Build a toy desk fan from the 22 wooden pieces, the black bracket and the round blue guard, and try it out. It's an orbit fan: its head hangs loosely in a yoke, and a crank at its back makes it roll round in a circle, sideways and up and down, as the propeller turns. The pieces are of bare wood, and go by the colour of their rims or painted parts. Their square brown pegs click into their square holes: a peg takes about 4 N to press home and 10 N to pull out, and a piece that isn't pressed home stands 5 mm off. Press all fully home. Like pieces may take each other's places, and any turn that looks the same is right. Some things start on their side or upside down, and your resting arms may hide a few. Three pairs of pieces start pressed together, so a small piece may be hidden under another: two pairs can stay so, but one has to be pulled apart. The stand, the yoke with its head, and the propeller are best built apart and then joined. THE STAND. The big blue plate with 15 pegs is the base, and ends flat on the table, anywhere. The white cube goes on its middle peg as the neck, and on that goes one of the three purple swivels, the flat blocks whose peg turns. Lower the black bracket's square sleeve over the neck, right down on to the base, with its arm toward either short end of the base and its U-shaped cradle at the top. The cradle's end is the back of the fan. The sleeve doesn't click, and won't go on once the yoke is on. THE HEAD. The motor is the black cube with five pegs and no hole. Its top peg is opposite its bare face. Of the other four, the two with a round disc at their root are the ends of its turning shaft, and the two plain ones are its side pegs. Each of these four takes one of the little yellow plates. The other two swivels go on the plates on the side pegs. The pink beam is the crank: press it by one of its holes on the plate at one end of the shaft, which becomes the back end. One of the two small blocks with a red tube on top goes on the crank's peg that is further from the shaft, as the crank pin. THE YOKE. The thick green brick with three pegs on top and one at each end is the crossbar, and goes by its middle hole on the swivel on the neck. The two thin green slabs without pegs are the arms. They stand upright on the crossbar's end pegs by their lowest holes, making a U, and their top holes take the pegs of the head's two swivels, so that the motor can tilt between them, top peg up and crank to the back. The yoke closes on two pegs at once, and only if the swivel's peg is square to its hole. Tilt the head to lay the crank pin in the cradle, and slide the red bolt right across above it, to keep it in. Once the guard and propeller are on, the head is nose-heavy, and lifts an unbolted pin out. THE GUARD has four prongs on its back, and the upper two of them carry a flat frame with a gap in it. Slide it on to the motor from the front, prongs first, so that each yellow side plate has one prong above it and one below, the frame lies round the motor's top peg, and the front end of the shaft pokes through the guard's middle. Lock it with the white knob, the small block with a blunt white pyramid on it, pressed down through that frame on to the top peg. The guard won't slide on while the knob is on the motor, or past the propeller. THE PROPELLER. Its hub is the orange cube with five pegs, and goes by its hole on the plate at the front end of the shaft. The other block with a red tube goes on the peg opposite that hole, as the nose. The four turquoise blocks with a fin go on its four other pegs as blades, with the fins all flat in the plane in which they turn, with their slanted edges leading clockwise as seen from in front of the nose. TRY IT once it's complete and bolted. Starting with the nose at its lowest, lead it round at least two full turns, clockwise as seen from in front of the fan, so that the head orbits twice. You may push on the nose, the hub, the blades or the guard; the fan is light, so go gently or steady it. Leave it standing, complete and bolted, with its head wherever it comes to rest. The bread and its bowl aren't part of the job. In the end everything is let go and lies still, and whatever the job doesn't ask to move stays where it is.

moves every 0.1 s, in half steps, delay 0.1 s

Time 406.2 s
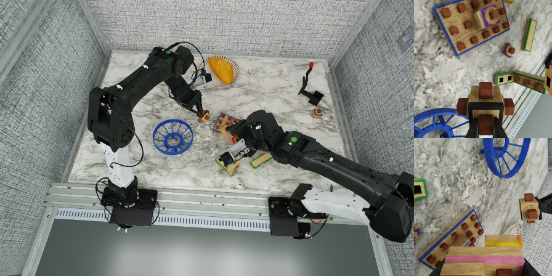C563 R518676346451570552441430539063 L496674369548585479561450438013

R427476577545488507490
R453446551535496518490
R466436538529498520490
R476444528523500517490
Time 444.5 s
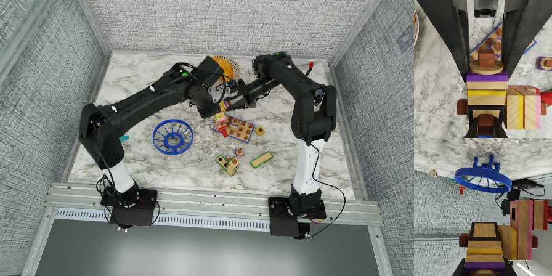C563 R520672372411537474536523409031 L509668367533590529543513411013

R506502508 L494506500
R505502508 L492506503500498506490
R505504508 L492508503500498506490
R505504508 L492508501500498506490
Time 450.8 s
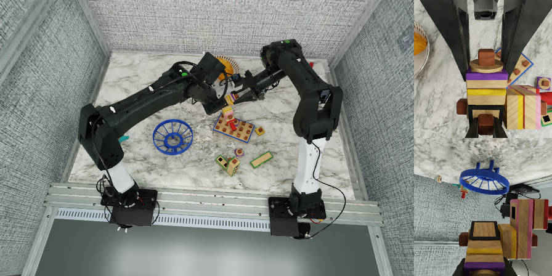C563 R526665374414545477537524410030 L514663369543583535543515411013

R522498505498504494490 L449546479486496529490
R520500503498504496490 L448548477486496529490
R518502503498504496490 L448548477486496529490
R518502503498504496490 L448548477486496529490
R518502503498504496490 L448548477486496529490
R518502503498504496490 L448548477486496529490
R518502503498504496490 L448548477486496529490
R518502503498504496490 L448548477486496529490
R518502503498504496490 L448548477486496529490
R518502503498504496490 L448548477486496529490
R518502503498504496490 L448548477486496529490
R518502503498504496490 L448548477486496529490
R514498503501504490490 L448548477486496529490
R510494503503506486490 L448548477486496529490
R506496502503506486490 L448548477486496529490
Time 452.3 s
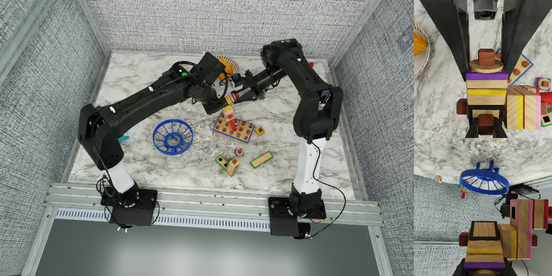C563 R526665374414546477537524410030 L515663369543583535543515411013

R504498502505504488490 L449546479486496529490
R500500500505504490490 L467528488491498521490
R498502498503502490490 L484512495499500512490
R500502498503502492490 L488508497499500508490
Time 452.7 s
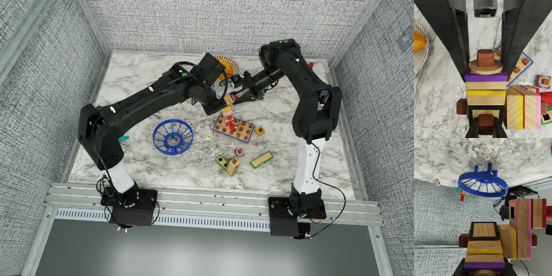C563 R525666374416548476538523410031 L514663369542584534543515411013

R498502496503502492490 L500496500502502504490
R498504496501502492490 L508488503506504500490
R496506494501500492490 L514480507508504495490
R496506494501500492490 L516478507510504493490
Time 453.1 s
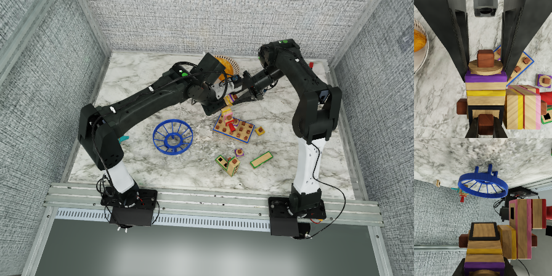C563 R525666374416548477538523410031 L514664369542584534543515411013

R495506492501500492490 L521472509509506491490
R494508492499500492490 L525468510511506489490
R493508490499500492490 L529464512513506487490
R491508491499498492490 L533458514513506485490
R491510491499498492490 L537454514515508483490
R491510491499498492490 L537452516517508481490
R491510491499498492490 L537452516517508483490
R491510491499498492490 L535454516515506483490
R491510491499498492490 L535454516515506483490
R495510492499500492490 L535454514515506483490
R495508492499500492490 L537452516517508483490
R498508494 L537452516517508483490
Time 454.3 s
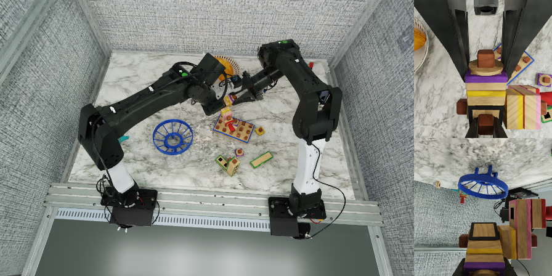C563 R525666374416550477538523410031 L513664369541585534543515411013

R498508494 L535452518517506483490
R498510494 L533454518515506483490
R498512494 L531458520515504483490
R498514496 L531460520515504483490
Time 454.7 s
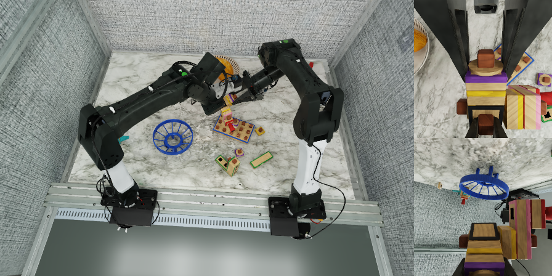C563 R525665374417551479537523410031 L513663369541584534542515411013

R498514496 L531462518515504483490
R498514496 L531462520513502483490
R506506502498500498490 L511492511504500498490
R514500507500504500490 L488520503495498512490
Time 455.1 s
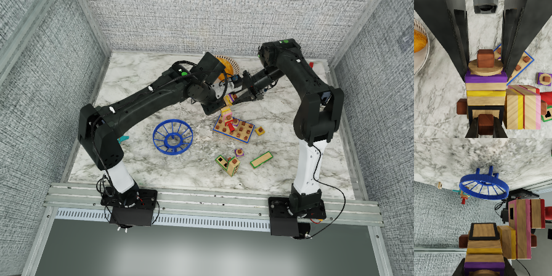C563 R525665374416551479537523410031 L513663369541585534542516411013

R519496511502504500490 L470540494487496521490
R525492514504506500490 L451560485482494529490
R523492513504506498490 L451558483484494529490
R521494511504504498490 L453558481484494527490
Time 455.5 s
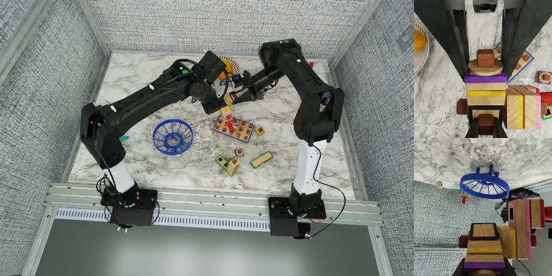C563 R525665374416550479537523410031 L513663369540585533541516410013

R519494511 L455558481484494527490
R519492511 L455558481484494527490
R519492511 L455558479484494525490
R519492511 L455558481484494525490
R517492511 L455556481484494525490
R517492511 L455554481484494525490
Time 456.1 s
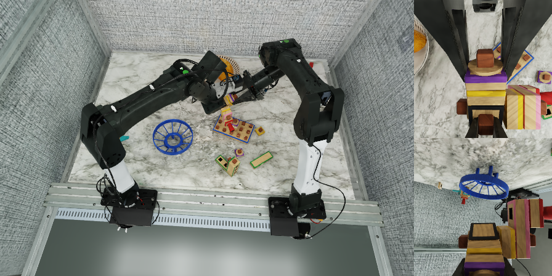C563 R525665374417551479537523410031 L514663369540585533541516410013

R512492507 L455552479484494525490
R510492505 L452552477484494525490
R506494506 L450552477482494525490
R506494506 L448552477482492527490
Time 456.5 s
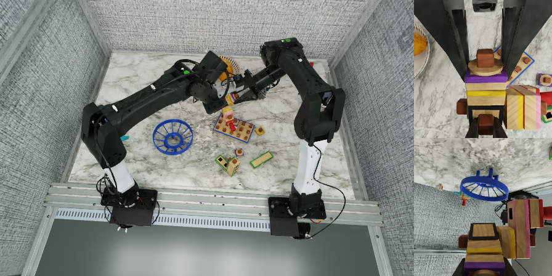C563 R526665374417552479537523410031 L515663369541585534540517410013

R504494506 L448552475482492527490
R502494504 L457544479485494521490
R498496500500502504490 L467536482487496517490
R498496500500500504516 L467536482487496517490
R498496500500500504516 L465536482487496519490
R498496500500500504514 L465536482487496519490
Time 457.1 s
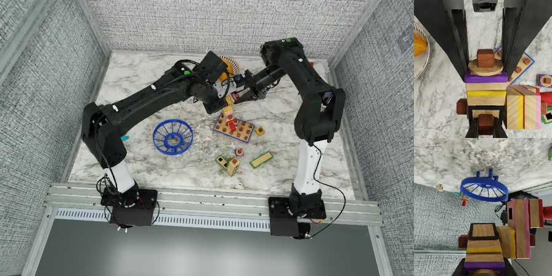C563 R528665375417553480536523410045 L513665369536587533541517410013

R490496499 L481522487491496509490
R482496495502496504500 L494506492
R484496497 L500498496
R484496499 L484508493
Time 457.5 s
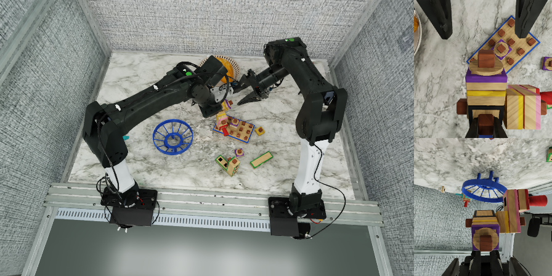C563 R529665375417553481536522409045 L510668368531590531540517410013

R488496499 L467518490
R492496503 L455524485
R496496502 L459510487503502490490
R500506496512492501500 L430478529516486497490
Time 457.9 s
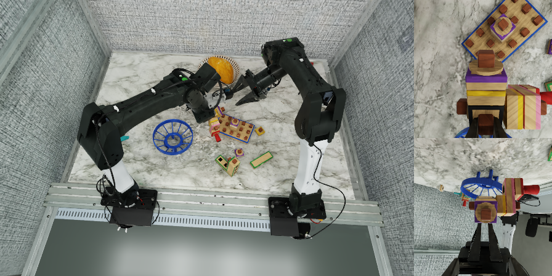C563 R527665375417552480537523410045 L502676365526593527542514410013

R503514488522480499500 L394456569526468506490
R507528478546458495500 L416456565524472506490
R512542467563438490500 L450468537518484505490
R518554461573422485505 L488480507510498501490
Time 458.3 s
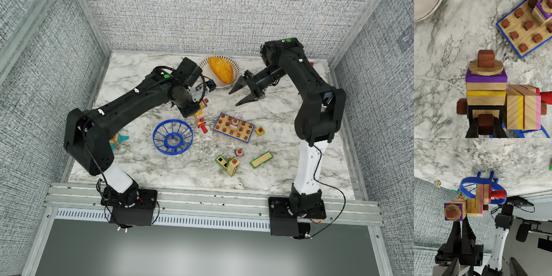C563 R527667373420555477549539422045 L488673374518591538554523419013

R522558461579414485505 L504486498506502500490
R528560462581408485500 L506486496
R530562464579404485500 L506486496
R530562468577400487500 L506486496
